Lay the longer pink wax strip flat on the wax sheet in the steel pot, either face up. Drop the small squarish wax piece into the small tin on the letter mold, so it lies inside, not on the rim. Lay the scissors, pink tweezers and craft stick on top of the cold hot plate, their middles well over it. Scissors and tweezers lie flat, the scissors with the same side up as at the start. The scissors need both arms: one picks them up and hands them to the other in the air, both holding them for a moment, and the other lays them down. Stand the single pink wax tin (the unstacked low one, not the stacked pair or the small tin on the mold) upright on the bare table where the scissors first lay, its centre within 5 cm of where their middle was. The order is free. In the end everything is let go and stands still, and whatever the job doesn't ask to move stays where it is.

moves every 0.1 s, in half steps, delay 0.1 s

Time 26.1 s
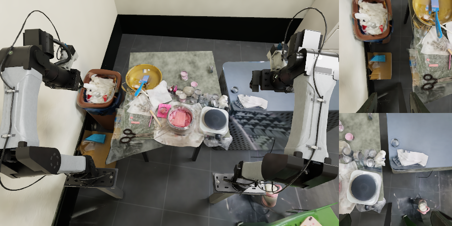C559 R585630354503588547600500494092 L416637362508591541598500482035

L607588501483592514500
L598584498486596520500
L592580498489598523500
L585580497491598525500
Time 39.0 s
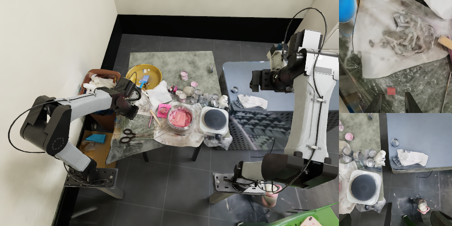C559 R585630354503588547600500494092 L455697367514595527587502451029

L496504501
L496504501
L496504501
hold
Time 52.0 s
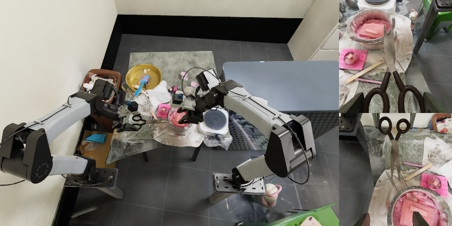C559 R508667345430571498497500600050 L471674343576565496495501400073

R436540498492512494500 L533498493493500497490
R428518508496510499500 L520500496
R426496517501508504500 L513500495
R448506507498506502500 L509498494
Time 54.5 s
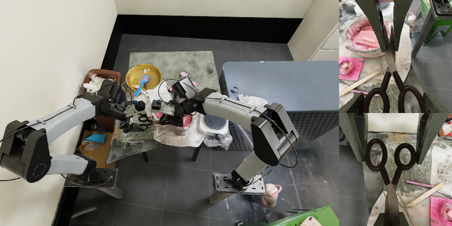C559 R492675344431572497499503600017 L475674343577564495495498400073

R500500498500500500483
R500500500500500500483
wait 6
L500500500500500500514
L500500500500500500512
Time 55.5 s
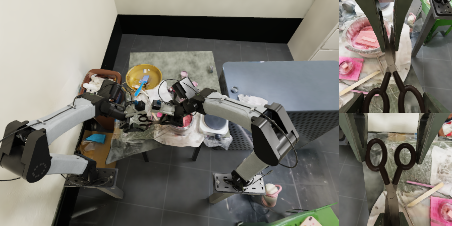C559 R492675344431572497499503600017 L475674343577564495495498400073

L500500500500500500510
hold
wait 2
L490464510513502495500
L478428519526506490500
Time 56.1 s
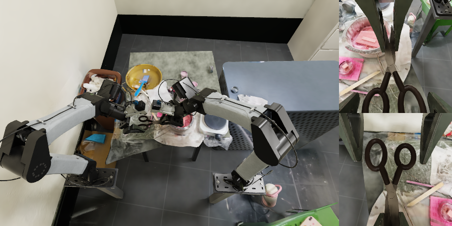C559 R492675344431572498499502600017 L475674342577564494495497400084

R522484505503514503490 L441416528529496500500
R544470515507528505490 L413414540529486510500
R582476518505552503490 L383426543522468524500
R612490522502572500490 L363434547516454535500
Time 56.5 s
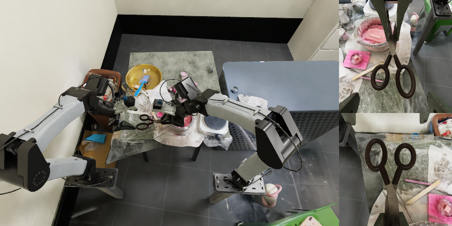C559 R496671344430571506508499600017 L462663343575567503504499400084

R630510522495590497490 L349440548509440541500
R634518523496600499490 L341442548506434544500
R630518522496604501490 L343458548497440544500
R628516521496606501490 L349470548490446539500
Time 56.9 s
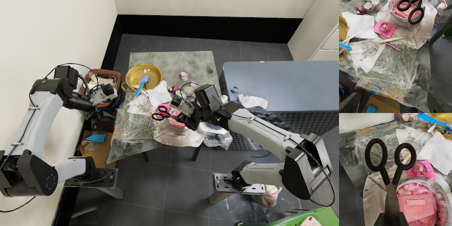C559 R512670345437571532544499590017 L441655348560577522533501406084

R626518521498606502490 L367470548493458532500
R628518521499606504490 L381464545500468527500
R633524517499606504490 L417486523495480515500
R637526516499606504490 L446516504485488507500
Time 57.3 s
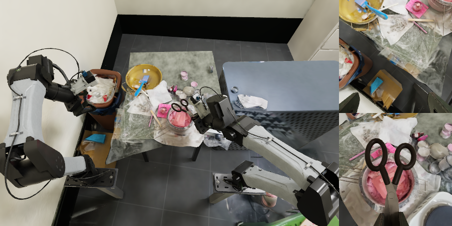C559 R528670347457569558581501559017 L422650355543585531555502417084

R636536513500598502490 L469524497484494504500
R633542509500590500490 L477516499491498504500
R616556507500568498490 L483508498497498505500
R597566505500548498490 L485506497497500505500
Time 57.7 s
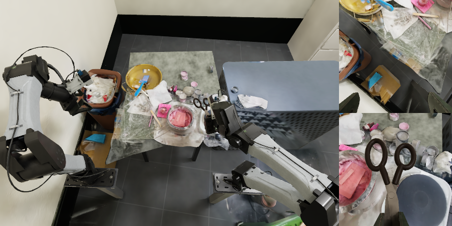C559 R547675348488570570599503515017 L418652355542586528558498419084

R566574500495526495490 L487506497495498505500
R540578495492512494490 L487506497495500505500
R521566493492506494490 L489506498
R518556490494504493490 L492502500
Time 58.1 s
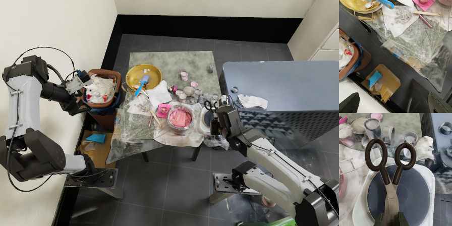C559 R553685348495572569600502505017 L417653355541587527558497419084

R517536492497504495490 L494498501
R515524495 L496496501
R515518495 L498496502
R515518495 L499494504
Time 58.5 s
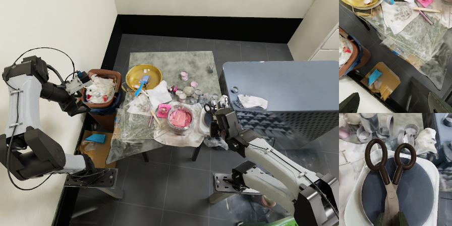C559 R554687348496573569600502505017 L416654355540588526558497419084

R515516495 L501494504
R515516495 L501494504
R513512495 L500496502
R510506498
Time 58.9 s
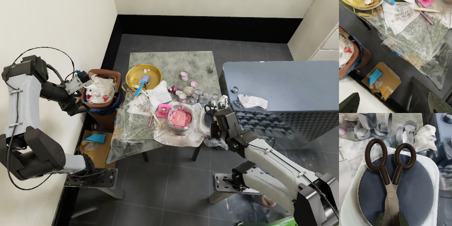C559 R554689347496573568600501504017 L416653355540588526558498419084

R506500501
R507498503
R504498501
hold
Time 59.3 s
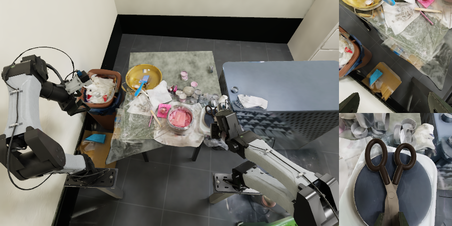C559 R555689347498573568600500503017 L416653355540588527558498419084

hold
hold
hold
hold
R498500500500500500517
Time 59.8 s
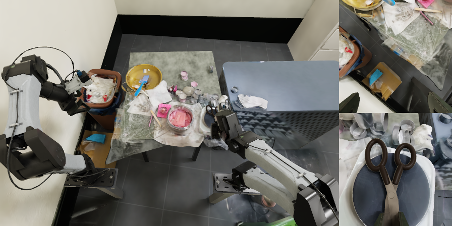C559 R556689347498573569600500503017 L416653355540588527558498419084

R498502500500500500517
R498502500500500500514
hold
hold
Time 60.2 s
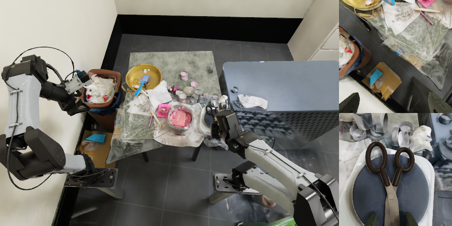C559 R556689348499572569600500502033 L416653355540588527558498419084

hold
R498474502511498504500
R497446505525496509500
R482426549508500508527
R469428589480504504527
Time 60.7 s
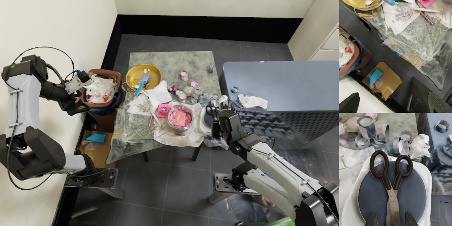C559 R555683349496566575600503503047 L416653355540588527558498419084

R454442631468508505512
R445448650474512512500
R447466649475516516500
R450478651473518518500
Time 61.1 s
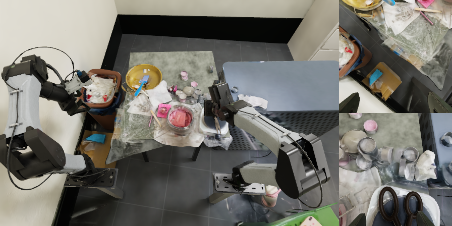C559 R549679371503582558600500496059 L416653355540588527558498419084

R450488653471518519500
R450494653469520519500
R450502651474518520500
R450508651476518520500
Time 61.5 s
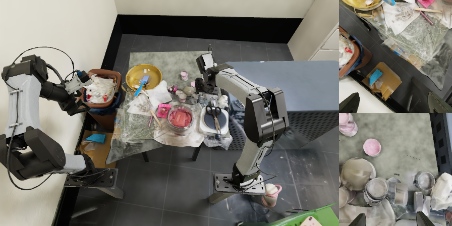C559 R542681395505592539599501486059 L416653355540588527558498419084

R458514632482516518500
R462518621487514515500
R471526589492508512500
R477532569500504510500
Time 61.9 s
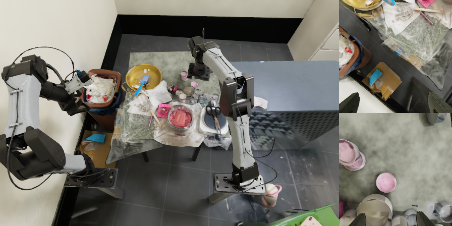C559 R537686415504596527598502479059 L416653355540588527558498419084

R488548529495502505500
R497558505490502502500
R500542498490502502500
R500524498495502503500
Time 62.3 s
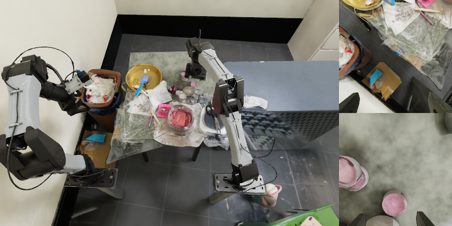C559 R536692418505597525598501479059 L416653355540588527558498419084

R498516500
R500512500
R500512498
R500512498
R500512498
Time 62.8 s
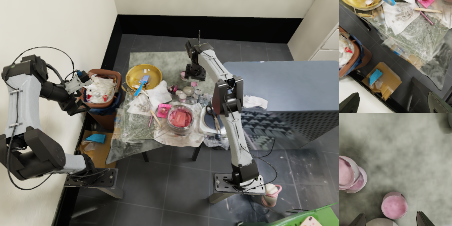C559 R535694418504597524598501479059 L416653355540588527558498419084

R500510498
R500510498
R500508500
hold
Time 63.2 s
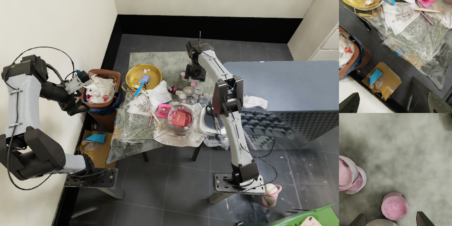C559 R535695418503597523598502478059 L416653355540588527558498419084

hold
R500496502
R500494502
R500494502
R500494502
R500494502
R500494502
R500494502
R500494502
R500494502
R500494502
R500494502
R500494500
R498494500
R500500498500506498500
R499504494500514498500
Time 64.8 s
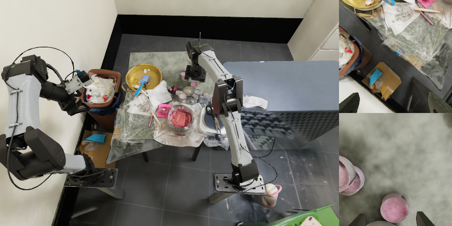C559 R536696417503598522597502477059 L416653355540588527558498419084

R496510493497520497500
R496514491497518497500
R497520495499512496500
R499526496497506495500
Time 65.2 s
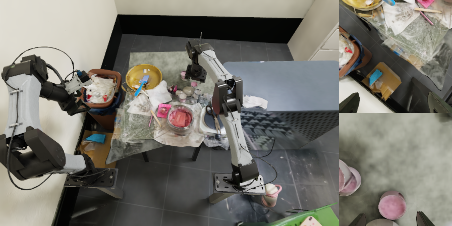C559 R536695417505598521595502469059 L416653355540588527558498419084

R500532492494504493500
R500538490492502494500
R498538490492500494500
R498536490492500494500
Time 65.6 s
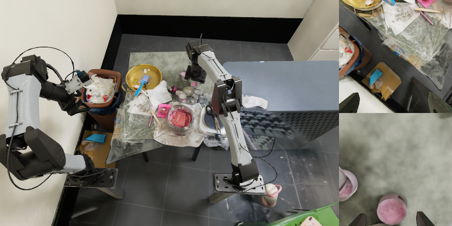C559 R536698417506598520595501468059 L416653355540588527558498419084

R498534490494500493500
R498532492495500495500
R498530492495500495500
R498536490494500493500
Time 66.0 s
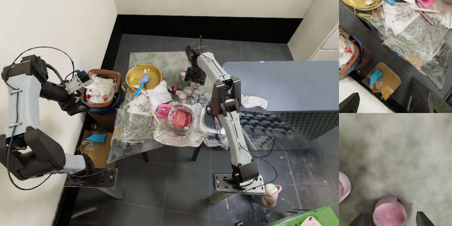C559 R537700416506598518595500468059 L416653355540588527558498419084

R497540488492500494500
R499542488492500494500
R499540488492498494500
R499540488492498494500
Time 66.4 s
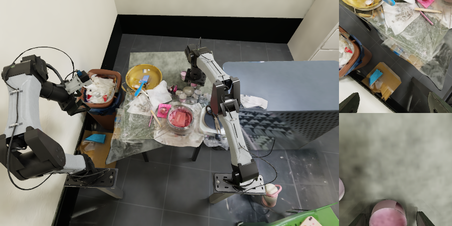C559 R537702416507598516595499467059 L416653355540588527558498419084

R499542488492498494500
R500500500500500500500
hold
R496502499
R494502499
R494502499500498500470
R494502499500498500470
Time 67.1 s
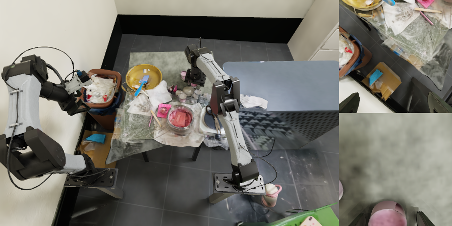C559 R537702416507598516595499467044 L416653355540588527558498419084

R496502499500498500486
R498502498500500500493
R498502498500500500493
R500502498500500500493
